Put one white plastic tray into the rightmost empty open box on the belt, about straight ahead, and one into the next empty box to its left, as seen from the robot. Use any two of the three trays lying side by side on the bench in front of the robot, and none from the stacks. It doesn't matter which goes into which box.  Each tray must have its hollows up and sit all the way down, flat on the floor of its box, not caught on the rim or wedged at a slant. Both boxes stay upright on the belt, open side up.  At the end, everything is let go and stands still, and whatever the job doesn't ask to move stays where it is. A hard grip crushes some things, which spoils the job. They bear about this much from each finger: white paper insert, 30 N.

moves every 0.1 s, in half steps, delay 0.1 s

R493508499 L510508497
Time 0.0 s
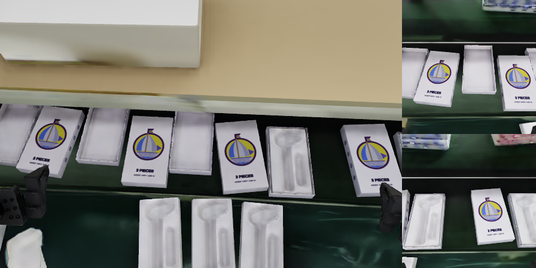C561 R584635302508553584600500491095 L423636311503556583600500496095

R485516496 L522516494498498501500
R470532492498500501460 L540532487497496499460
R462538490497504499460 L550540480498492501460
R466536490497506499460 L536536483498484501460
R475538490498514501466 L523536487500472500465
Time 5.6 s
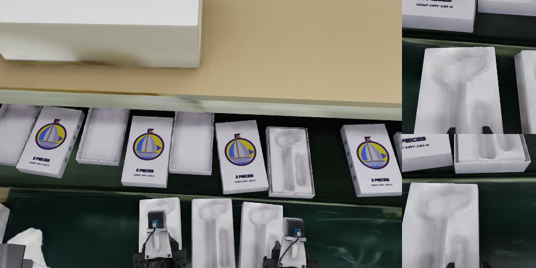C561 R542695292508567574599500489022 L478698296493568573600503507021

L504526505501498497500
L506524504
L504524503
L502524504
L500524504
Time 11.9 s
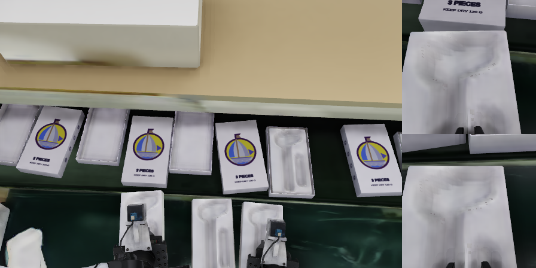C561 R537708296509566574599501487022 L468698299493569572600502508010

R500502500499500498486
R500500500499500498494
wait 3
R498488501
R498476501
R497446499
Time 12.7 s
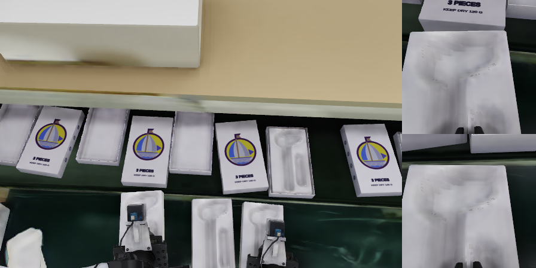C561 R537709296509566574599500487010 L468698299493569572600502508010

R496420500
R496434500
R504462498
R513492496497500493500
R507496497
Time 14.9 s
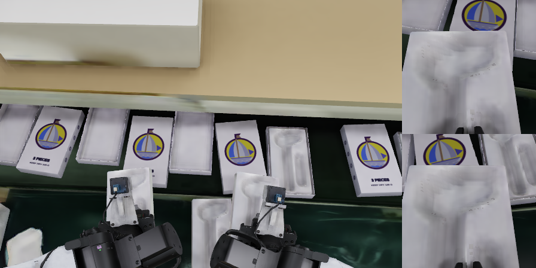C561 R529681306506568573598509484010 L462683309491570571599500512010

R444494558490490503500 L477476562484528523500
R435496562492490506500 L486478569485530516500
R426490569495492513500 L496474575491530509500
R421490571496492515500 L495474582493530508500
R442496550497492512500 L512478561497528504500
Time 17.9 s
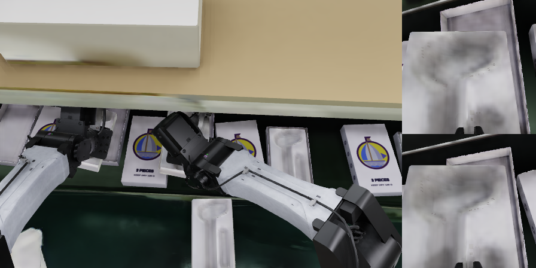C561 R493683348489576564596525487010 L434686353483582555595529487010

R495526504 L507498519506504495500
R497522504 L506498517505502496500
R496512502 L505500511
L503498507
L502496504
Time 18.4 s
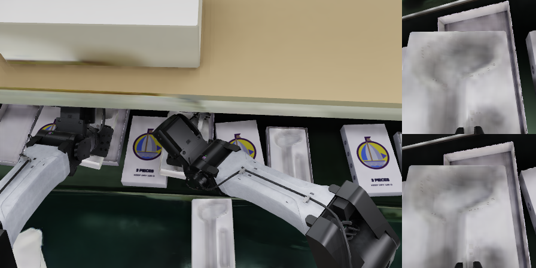C561 R492686349489576563596525487010 L435686355485581556595527486010

L501496502
L501496502
hold
hold
hold
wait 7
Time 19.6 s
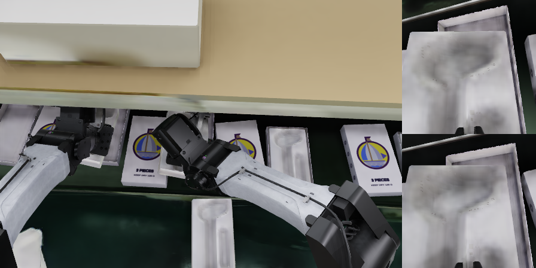C561 R492686349488576564596526487010 L435686356486581557595527486010

hold
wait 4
R502502504 L499502503
R503506505 L501504506503500501500
R505512515 L502510513
R506520522503500501500 L503514521504500500500
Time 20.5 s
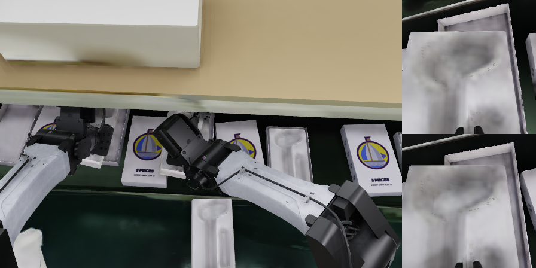C561 R493686349489576564596525487010 L435686356485581557595527486010

R505524529 L502518528506500499500
R502530532 L505518533509500500500
R499528534505498502500 L506516535511500499500
R495524536508498503500 L506516535511500499500
R496522533508496503500 L505514533511500499500
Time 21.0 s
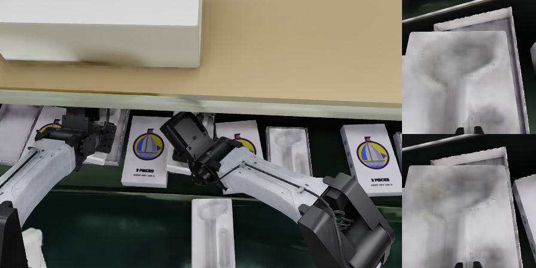C561 R496691354490576564596524486010 L435690360485580557595528487010

R495518531506496504500 L505514529511500499500
R493514528506498504500 L503510525509500500500
R490508520504498505500 L504506518508500498500
R491508518504498505500 L505506515506500499500
R492508520504498505500 L505508515506500499500
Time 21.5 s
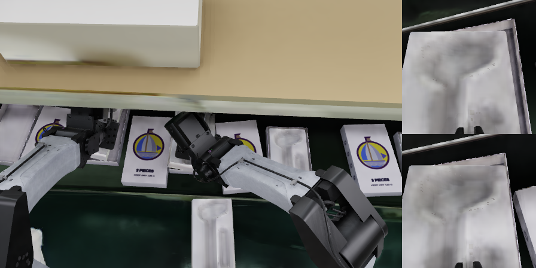C561 R496695357490575565596524487010 L436693364484579560595528488010

R495510522504498505500 L506510517
R495514522 L506512517
R494510516 L505506515
R493506512 L506498513506502499500
R491502509 L505494511506502499500
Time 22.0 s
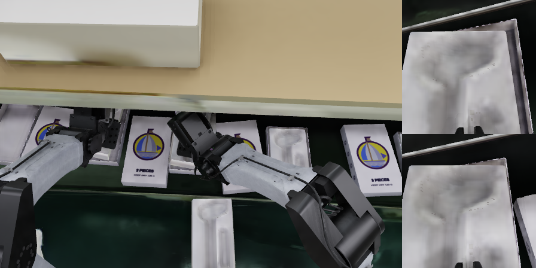C561 R497697360490575566596525487010 L436696365484579560595528488010

R491502509 L504492509506502499500
R493502508 L504494509
R492502506 L505496506
R494502505 L504496505
R495500504 L504498503
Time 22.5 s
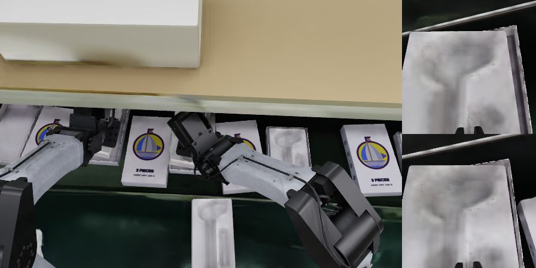C561 R496697360489574566596526488010 L436695367484577561595528489010

R497500504
hold
L501504497
L501504497
L501504497
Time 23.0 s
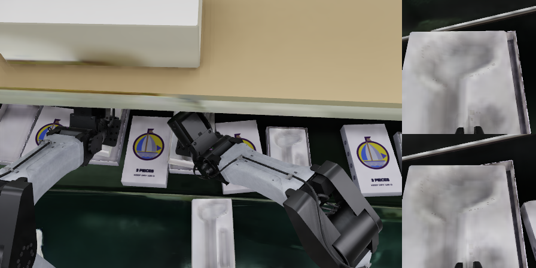C561 R496697361488574566596526488010 L436694367485577562595528489010

L501504497
L501504497
L501504497
L501504497
L501504497
L501504497
L500504496
L498504496
L498504496
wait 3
R504500503 L504502503502498499500
R510502506 L508506507504498498500
R513502509 L513508509505498497500
R514504511 L514510511506498495500
R513506509 L513508514506496495500
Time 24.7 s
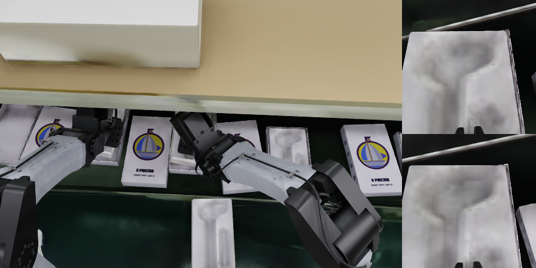C561 R498697362489574566596526487010 L438696367486577563595528487010

R511508508 L512506516508496494500
R509514505503498492500 L509510514510496489500
R507522501504498485500 L507514510509496482500
R505528497507498477500 L503518507509494478500
R506528499509500473500 L506518508509496473500
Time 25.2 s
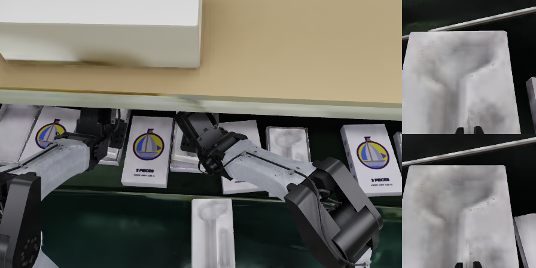C561 R499698364489574567596524489010 L440699368488575565596524489010

R505522497511500472500 L502516508509496473500
R505520496511500472500 L499514507510496475500
R505516496510502475500 L499512507511498477500
R505516496511502477500 L499512507511498477500
R503516492509502478500 L495512504509498478500
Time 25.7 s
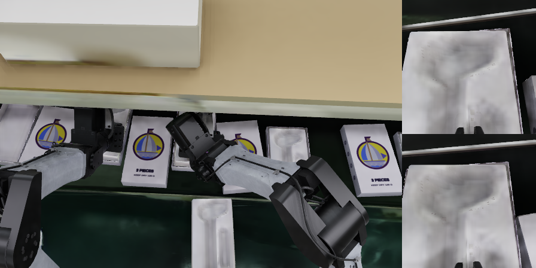C561 R499703364498571571599512491010 L440702368497573569599512491010

R502518490508502479500 L495510503508498479500
R499516489507502481500 L493510499507498481500
R502512490505502487500 L496506500505498487500
R502508490502502490500 L496504502502498490500
R502508490499502494500 L498502505501498493500
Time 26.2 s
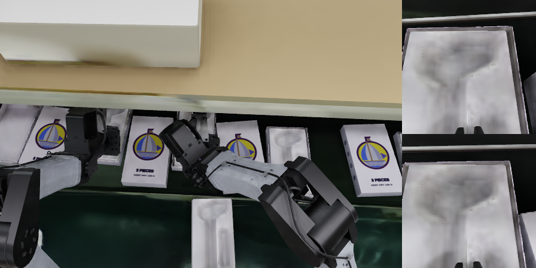C561 R498704364504567574600504492010 L439704367504570571600503492010

R502506490499502494500 L498500505
R502506490499502494500 L497500504
R502506490499502494500 L497500504
R500506491 L497500504
R501506493 L497500504
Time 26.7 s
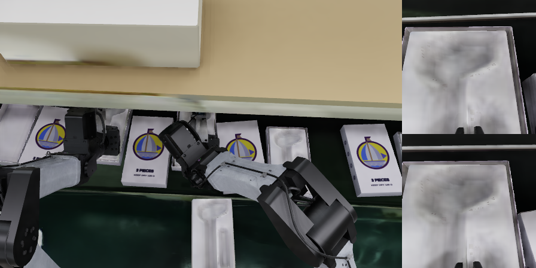C561 R498705363505567574600502491010 L439704367505570571600501492010

R502506495
R502506495
R502506495
R502506495
R500504496
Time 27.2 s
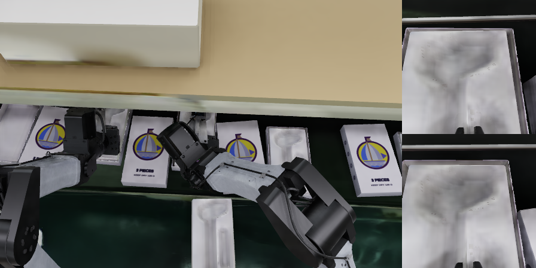C561 R498705363506566574600501491010 L439704368505570572600500493010

R501504497
R501504497
R501504497
R501504497
R501504497
R501504497
R501504497
R501504497
R501504497
R501504497
R501504497
R501504497
R501504497497500499507 L500498500500500500508
R501504497498500501508 L500498500500500500508
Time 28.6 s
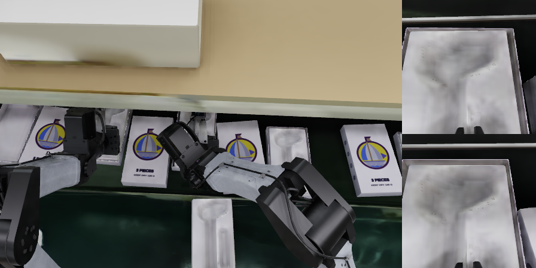C561 R498705363507567574600501490010 L439705368505570572600500493010

R500502500500500500505 L500498500500500500505
R500496504
R500496504
R500496504
R495486509 L504486503
R492476511 L502476504
R483446515 L502446504
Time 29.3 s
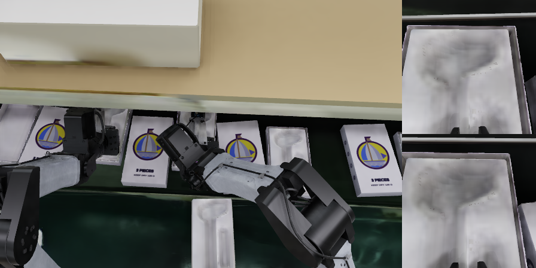C561 R499706362507568573600499491016 L439705367505570571600500493016

R472416520 L503416501
R472386489504500505500 L501390469
R478372450507500505500 L498382436
R493368408507500505540 L496396400500500500540
R504354392511504508540 L495418378494500501540
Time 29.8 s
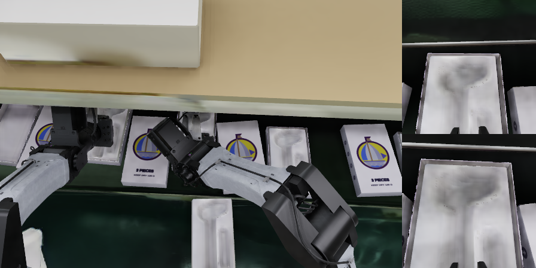C561 R495697358507571571600496493025 L438686365505566575600500493025

R515354388512508507540 L494442363487500502540
R522364389512510506539 L493452361483500502539
R525404428511510504530 L495482398483500502530
R526438466508512503510 L497510437483500502511
R526464499508512503500 L501526469485500501500
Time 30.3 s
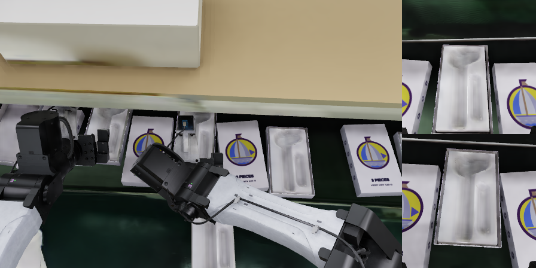C561 R494677336503570571600499496094 L437669345505565576600500493093

R520470508510510502500 L501522484489500501500
R512466512512508506500 L502512490
R511464513512508506500 L501508493
R508466512510506506500 L500504496
R507470510510504506500 L498504496
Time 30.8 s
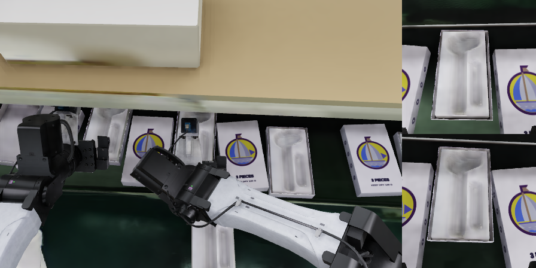C561 R496676335507570572600497493094 L437671343505569572600500493093

R503474507507502505500
R498484505504502505500
R495496503
R494502501
R494502501
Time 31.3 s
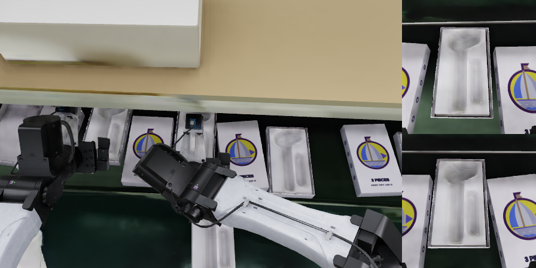C561 R497672336507567574600500491094 L437672342505570571600500493093

R494502501 L501496502
R494502501 L501496502
R494502501
R496502500
R496502502
R496502502
R496502502
R496502500
R498504501
R500506500
R500504500
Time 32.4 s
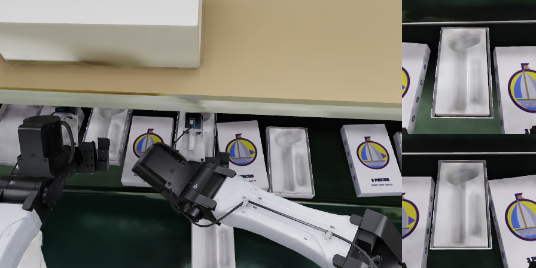C561 R496672336506567574600501491094 L437672342505570571600500494093

hold
hold
hold
hold
hold
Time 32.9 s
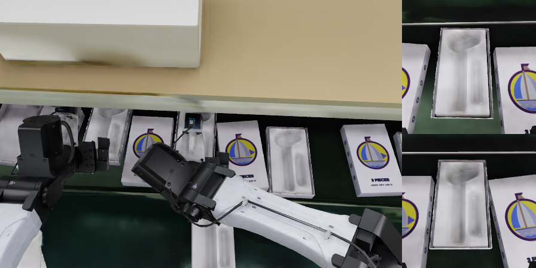C561 R496672336506567574600501491094 L437672342505570572600500494093

hold
hold
hold
hold
hold
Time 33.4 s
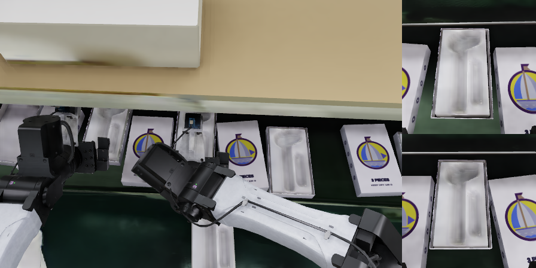C561 R496672336506567574600501491094 L437672342505570572600500494093

hold
hold
hold
hold
hold
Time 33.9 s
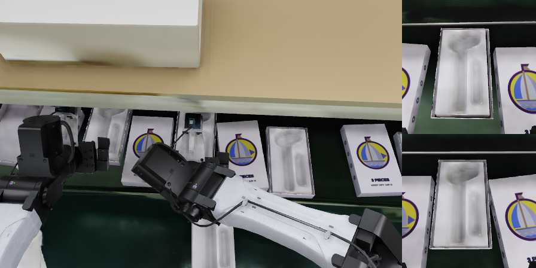C561 R496672336506567574600501491094 L437672342505570572600500494093

done
